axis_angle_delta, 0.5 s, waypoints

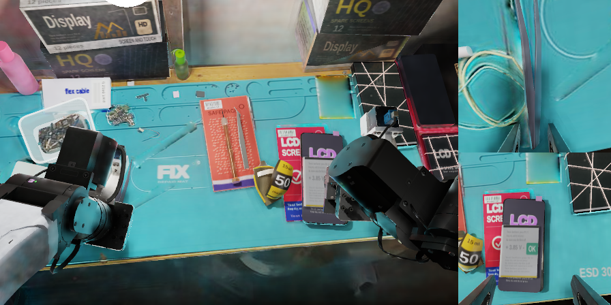R 248 -138 102, 48 -4 -88, -11 -99 -1, 77. L 227 244 17, 9 -3 -100, -28 -96 0, 29. Camera 107 92 653, 34 -8 -94, -9 -99 5

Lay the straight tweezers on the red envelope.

right position: -1.2 -1.8 1.9; rotation: -0.22 0.78 0.59 5.9; gripper: 7.8
left position: -0.7 0.4 -1.0; rotation: 0.45 0.85 0.28 1.8; gripper: 2.3
